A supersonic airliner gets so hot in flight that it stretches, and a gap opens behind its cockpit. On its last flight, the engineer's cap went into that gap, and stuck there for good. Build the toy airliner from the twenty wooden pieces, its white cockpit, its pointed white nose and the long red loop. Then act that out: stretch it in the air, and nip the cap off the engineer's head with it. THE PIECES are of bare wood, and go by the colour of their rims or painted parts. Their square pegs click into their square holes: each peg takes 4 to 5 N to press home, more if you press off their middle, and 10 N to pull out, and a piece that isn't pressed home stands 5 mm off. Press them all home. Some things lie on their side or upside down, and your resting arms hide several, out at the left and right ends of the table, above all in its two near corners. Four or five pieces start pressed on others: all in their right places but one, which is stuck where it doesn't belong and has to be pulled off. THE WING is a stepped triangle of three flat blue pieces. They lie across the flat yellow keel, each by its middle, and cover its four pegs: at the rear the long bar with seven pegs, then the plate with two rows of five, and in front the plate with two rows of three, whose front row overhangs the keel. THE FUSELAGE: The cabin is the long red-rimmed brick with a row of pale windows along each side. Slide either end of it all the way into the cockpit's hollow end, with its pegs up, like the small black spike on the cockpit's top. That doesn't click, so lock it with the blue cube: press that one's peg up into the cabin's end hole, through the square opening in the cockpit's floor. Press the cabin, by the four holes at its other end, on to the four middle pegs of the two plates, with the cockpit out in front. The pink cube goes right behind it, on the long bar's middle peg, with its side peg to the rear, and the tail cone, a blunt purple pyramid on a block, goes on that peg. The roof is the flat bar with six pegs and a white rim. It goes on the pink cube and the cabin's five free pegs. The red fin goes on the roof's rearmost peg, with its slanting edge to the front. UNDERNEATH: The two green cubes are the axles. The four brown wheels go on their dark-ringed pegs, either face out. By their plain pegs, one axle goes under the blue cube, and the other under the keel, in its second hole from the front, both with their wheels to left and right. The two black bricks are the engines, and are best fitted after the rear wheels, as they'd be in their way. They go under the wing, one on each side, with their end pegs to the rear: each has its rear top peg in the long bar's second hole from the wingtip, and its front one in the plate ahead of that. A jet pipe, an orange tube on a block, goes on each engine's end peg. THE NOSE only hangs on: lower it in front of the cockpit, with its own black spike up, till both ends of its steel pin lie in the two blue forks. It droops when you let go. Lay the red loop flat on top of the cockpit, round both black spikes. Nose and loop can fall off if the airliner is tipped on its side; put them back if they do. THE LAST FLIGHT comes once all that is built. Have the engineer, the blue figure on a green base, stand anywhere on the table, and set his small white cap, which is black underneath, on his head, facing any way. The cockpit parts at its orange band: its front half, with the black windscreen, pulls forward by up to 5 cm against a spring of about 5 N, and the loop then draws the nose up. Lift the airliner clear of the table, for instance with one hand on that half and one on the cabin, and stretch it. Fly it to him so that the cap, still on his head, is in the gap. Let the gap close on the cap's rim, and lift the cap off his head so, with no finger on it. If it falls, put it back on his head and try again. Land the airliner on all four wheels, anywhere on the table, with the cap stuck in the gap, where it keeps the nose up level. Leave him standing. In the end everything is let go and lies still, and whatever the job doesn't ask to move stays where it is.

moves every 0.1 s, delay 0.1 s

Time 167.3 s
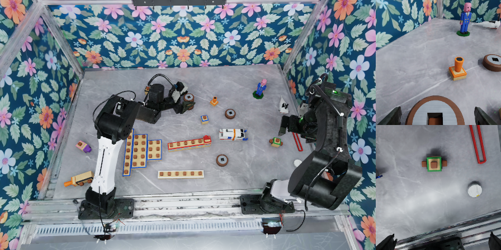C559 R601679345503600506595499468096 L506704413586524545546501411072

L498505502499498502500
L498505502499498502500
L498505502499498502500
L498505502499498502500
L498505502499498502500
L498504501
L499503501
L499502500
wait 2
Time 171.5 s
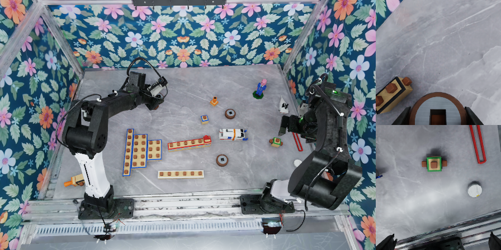C559 R601679345503600506595499468096 L467701410542572556562523425052

L451486484497497519490
L460485487498498516490
L458486490496498516490
L456487493495499517490
L462486496496499515490
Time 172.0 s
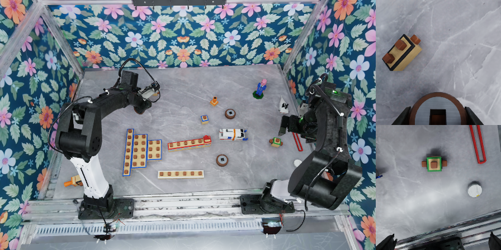C559 R601679345503600506595499468096 L452703405525583550558529424052

L458492496494500516490
L456500494490501517490
L461503494491501515490
L457508491488501516490
L455509485485502517490
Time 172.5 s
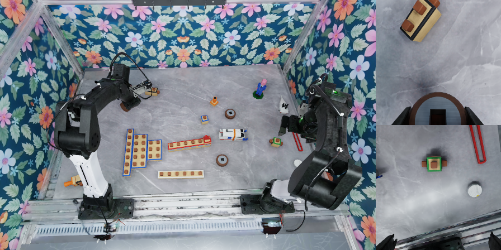C559 R601679345503600506595499468096 L438701406508590543552533421052

L462505488487502514490
L459503486486503514490
L456503481484504515490
L464501483486503512490
L460501479484504513490
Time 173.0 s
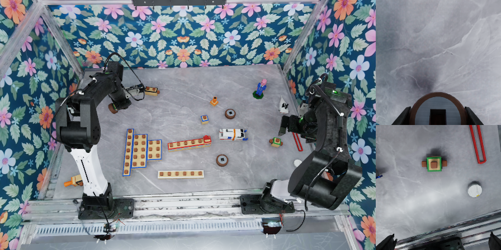C559 R601679345503600506595499468096 L424704404493595529544529415052

L458501476481505513490
L465499479484504511490
L462502475481505511490
L460504469478506511490
L468502473481505508490
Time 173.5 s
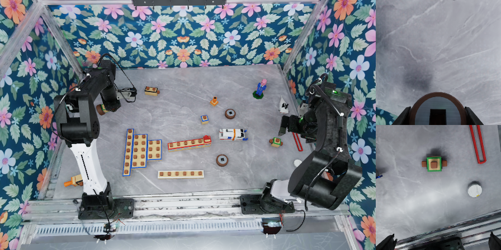C559 R601679345503600506595499468096 L412706400482597514535520408052

L471509473482504507490
L477513473483504506490
L480515476484503505490
L484515480487502503490
L487512483491501502490
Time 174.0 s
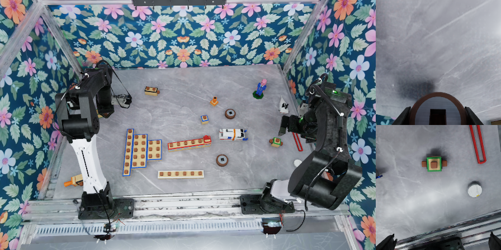C559 R601679345503600506595499468096 L404712394475597497529505404052

L490508486493500502490
L492507487495500502490
L492510486494500501490
L496507487496499500490
L499504489497498499490
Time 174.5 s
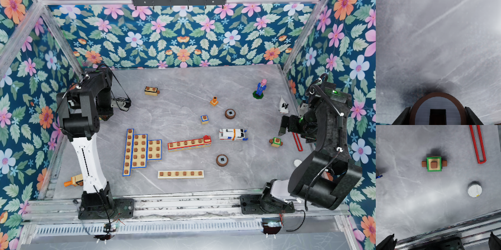C559 R601679345503600506595499468096 L402716394473596495527502404052

L499501489498498499490
L499501490498498499490
L499502489497498500490
L498501489497498500490
L498501488497498500490
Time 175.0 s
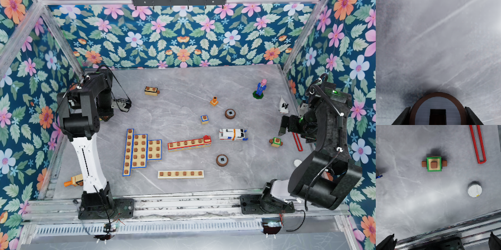C559 R601679345503600506595499468096 L402717394473596496527503404052

L499501487496498500490
L499501487496498499490
L499501487496498499490
L499501487496498499490
L499501487496498500490
L499501487496498500490
L499501487496498500490
L499501487496498499490
L499501487496498499490
L499501490497499500522
L499500493498499500522
L499500497499499500519
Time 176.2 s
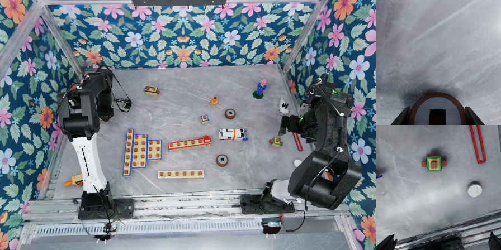C559 R601679345503600506595499468096 L402718393473596495527503404062

L500497503501500500500
L500497504
L500497504
L500497503
L499496503
L499497503
L500497503
L500497503
L500497503
L499497503
L499497503
L500497503
L500497502
L500498502
